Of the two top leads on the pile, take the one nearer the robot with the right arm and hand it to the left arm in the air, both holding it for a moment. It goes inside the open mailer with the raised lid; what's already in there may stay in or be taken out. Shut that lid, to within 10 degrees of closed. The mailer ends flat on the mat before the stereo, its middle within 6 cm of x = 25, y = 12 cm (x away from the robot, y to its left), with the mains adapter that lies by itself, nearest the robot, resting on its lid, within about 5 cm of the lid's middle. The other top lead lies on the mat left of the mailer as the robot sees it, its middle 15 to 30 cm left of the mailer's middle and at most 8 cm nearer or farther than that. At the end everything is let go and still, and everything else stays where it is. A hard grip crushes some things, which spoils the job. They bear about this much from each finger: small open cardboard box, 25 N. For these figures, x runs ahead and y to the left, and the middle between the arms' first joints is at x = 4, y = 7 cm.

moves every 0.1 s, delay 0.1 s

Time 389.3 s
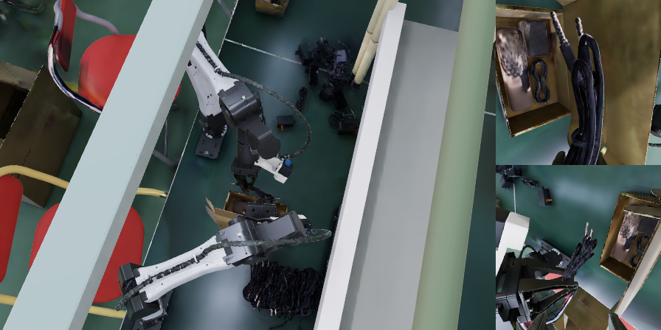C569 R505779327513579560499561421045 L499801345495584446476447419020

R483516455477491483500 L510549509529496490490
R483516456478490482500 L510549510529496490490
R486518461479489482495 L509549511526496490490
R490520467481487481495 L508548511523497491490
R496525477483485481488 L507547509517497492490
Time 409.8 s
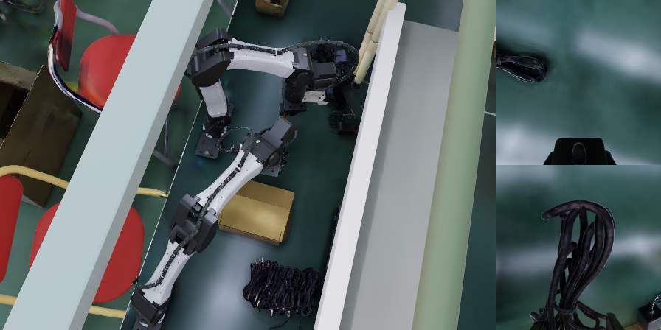C569 R520831382516595526520471594042 L533829419495600500507501400030

R491546506497496505490
R493540504498497504490
R492534502498498504490
R491529501498498505490
R491526500497498505490
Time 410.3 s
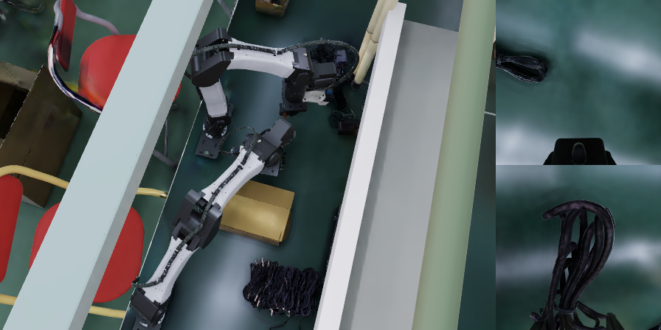C569 R521837384516595526518471594042 L533829419495600500507501400030

R489527498497498506490
R489527498496498506516
R489527498496498506516
R490524497496499505515
R492517497497499504500
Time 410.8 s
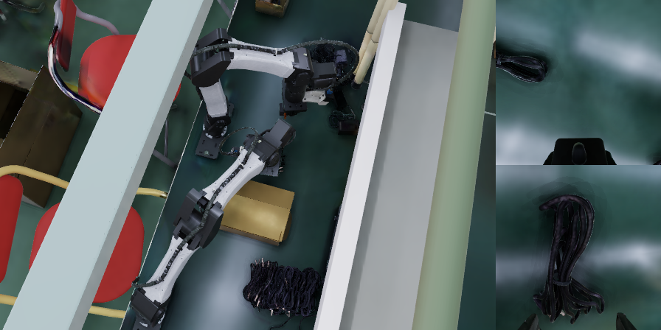C569 R519842384513596524518474595056 L533829419495600500507501400030

R495507498
hold
R500484497502501498500
R499469494504501496500
R499464494505501496500
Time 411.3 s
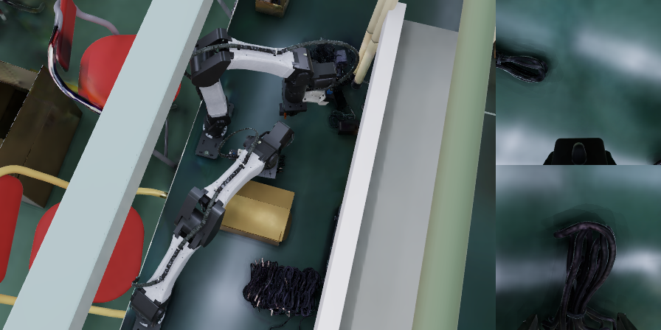C569 R517844383511597523518475595056 L533829419495600500507501400030

R498451490506503494500
R499441489508505493500
R500444490507505493500
R498447485505508494500
R494456477502511496500
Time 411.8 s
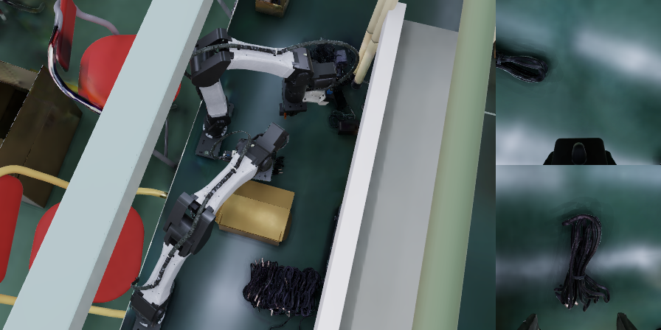C569 R514831379514595527519470594056 L533829419495600500507501400030

R488463467498514498500
R486461464497516498500
R485460463497516497500 L495497486
R483460461497516498500 L490495472
R483463461497516498500 L486493461
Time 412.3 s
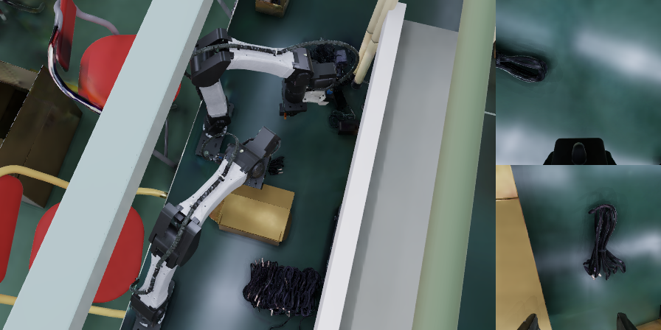C569 R508822367517596521532475591056 L533828417495600500506501400030

R484466459497516499500 L480492457
R483469457497516499500 L476494458500496502490
R483471456497516499500 L474496460500495503490
R484473455497516499500 L473497461501495504490
R485474454498515499500 L473497462501494503490
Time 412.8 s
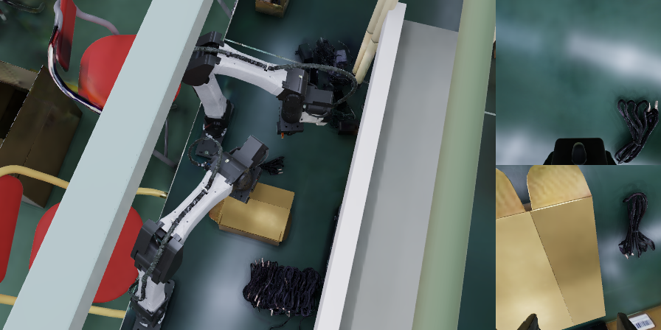C569 R500814353517597514546479586056 L529825398498600500502500400030

R485478453499515500500 L474497462501494503490
R486480451499515500500 L476496463501494502490
R487481451499515500500 L478496463501493501490
R487482452499514500500 L479496462501493501490
R486482452500514500500 L480497462501493501490
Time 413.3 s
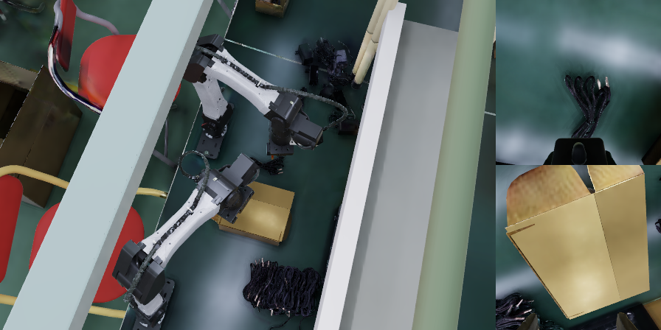C569 R493810337516598510558483579056 L521823381497600500502500400030

R485483452500514500500 L480500463502494502490
R484483452500514501500 L479501464502494502490
R483484453499513501500 L479502464502494501490
R483486454499513502500 L479502463501494501490
R481487454499513502500 L480503463501494501490
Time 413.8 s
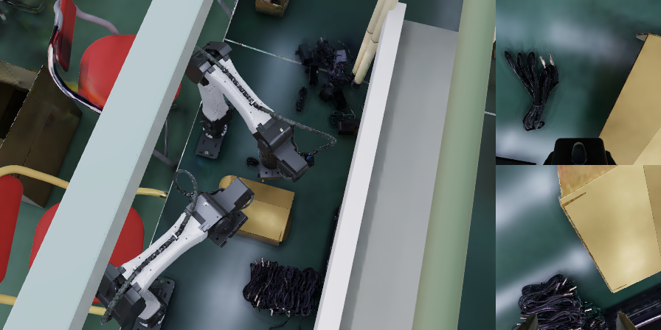C569 R488806320515599507570484570056 L513823364496600501502501400030

R480488454500513502500 L482503461501494500490
R479488454500513503500 L482503461501495500490
R478488454500512503500 L482505461501495500490
R478488455499512503500 L482506462501495500490
R482492468499507502500 L485515469501496500490
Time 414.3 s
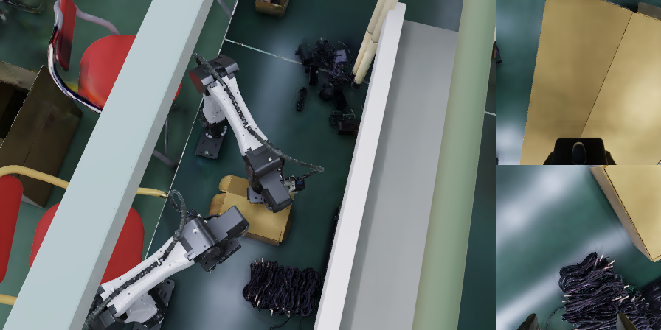C569 R483802303514599505581486557056 L507824348495600501504501400030

R487494482499503502500 L488522475501496500490
R491497492 L493524487501497499490
R494498495 L496523494501497499490
R496497496 L497516500
R496497496 L497512503
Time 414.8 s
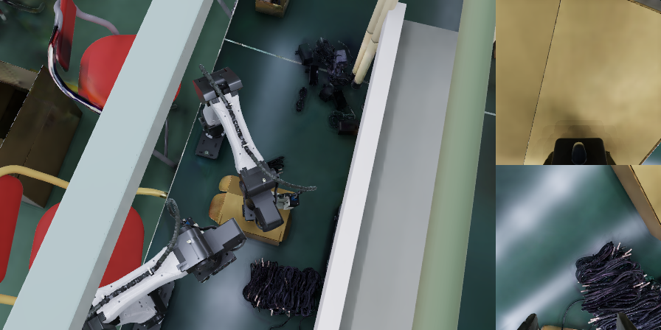C569 R481801300512599504582488556056 L505830340496600499507500400030

R497497496 L496509504503499500490
R498497497 L496509506503500500490
R499498498 L495509507504500500540
L495509507504500500540
L496507506504500500536
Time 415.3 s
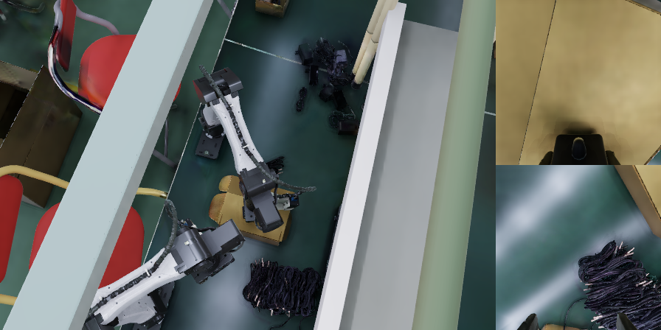C569 R480801299512599504582488555056 L504831340496600499507499400067

L499505505
L500503504
L501501503
L500500502
hold
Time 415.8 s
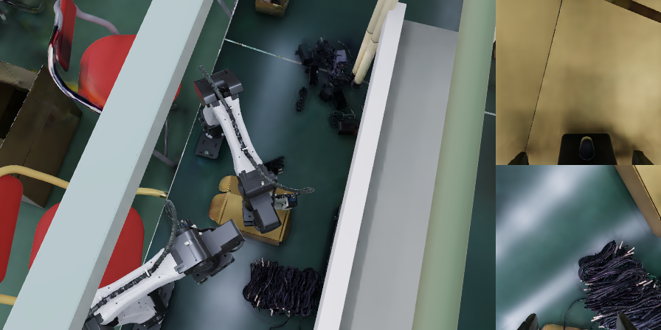C569 R480801299512599503582488555056 L504833341496600501508501400071

L500485502
L500470502
L500469501
L502463507496500499500
L501464517494500499500
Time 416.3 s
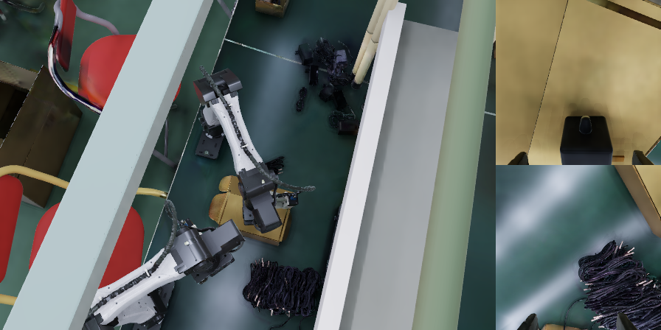C569 R480801299512599503582488555056 L504827341496600503508503400071

L501461521493500499500
L502464521492500499500
L502473521494501500500
L500481518495502501500
L500484515495502501500
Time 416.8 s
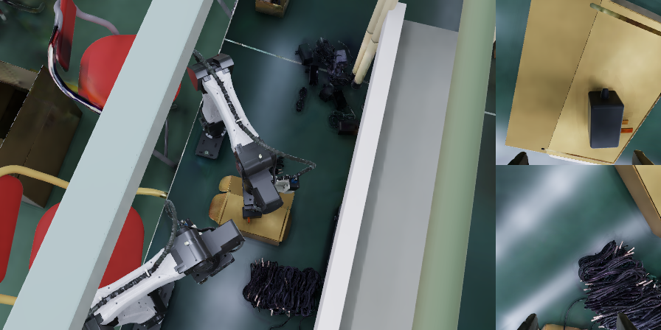C569 R480801299512599503582488555056 L505816348499600496509496400071

L499485511495502501500
L499486509495502501500
L499487508495501500500
L499487508495501500500
L499487508495501500500
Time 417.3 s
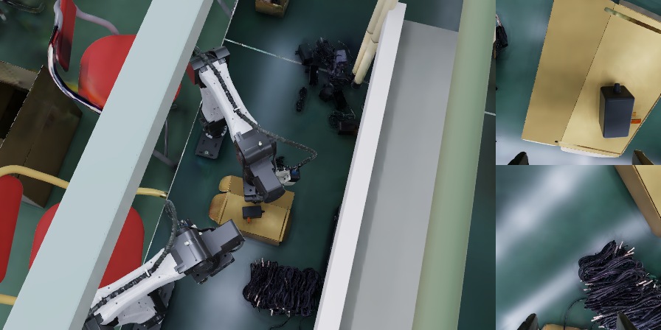C569 R480801299512599503582488555056 L505813352499600493508494401071

L500487507495501501500
L500490505495501501500
L499492503496501501500
L498493501496502501500
L499493500496502500500
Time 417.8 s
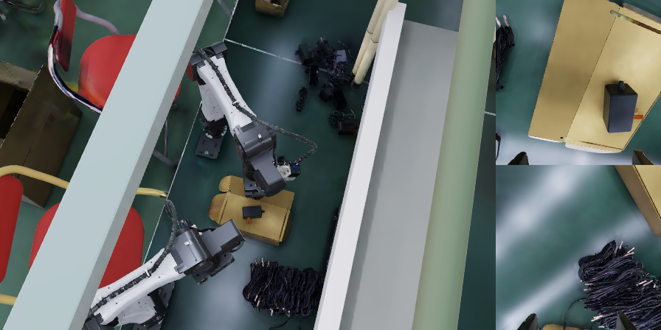C569 R480801299512599503582488555056 L505812353499600492509492401071

L499493500496501500500
L499493500496501500500
L499494500497501500500
L500497500
hold
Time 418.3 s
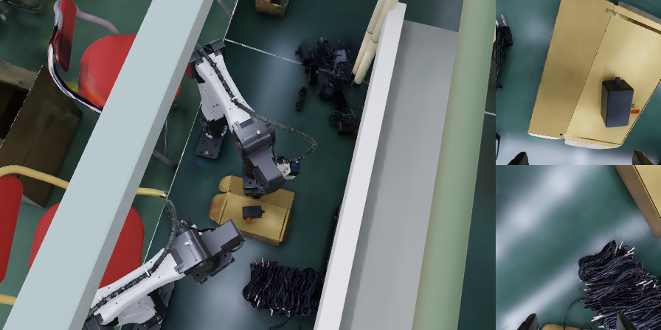C569 R480801299512599503582488555056 L505810353499599489507489401071

hold
hold
hold
hold
hold
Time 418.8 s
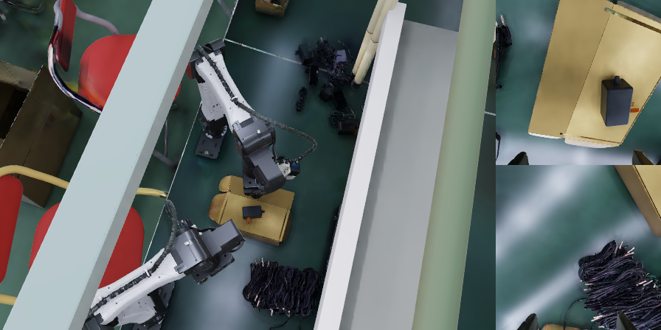C569 R480801299512599503582488555056 L505810353499599489507489401071

hold
hold
hold
hold
hold
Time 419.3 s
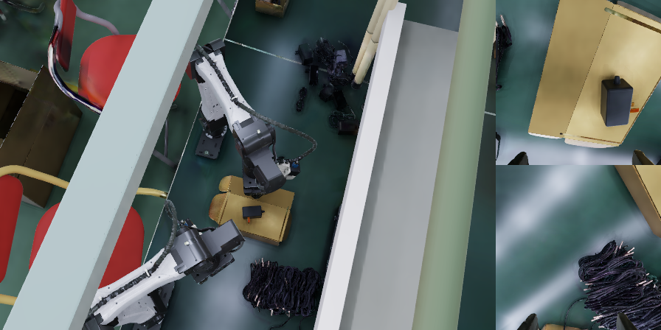C569 R480801299512599503582488555056 L505810353499599489507489401071

hold
hold
hold
hold
hold
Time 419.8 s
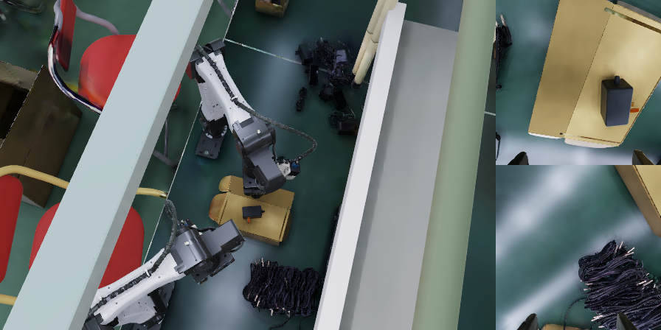C569 R480801299512599503582488555056 L505810353499599489507489401071

done
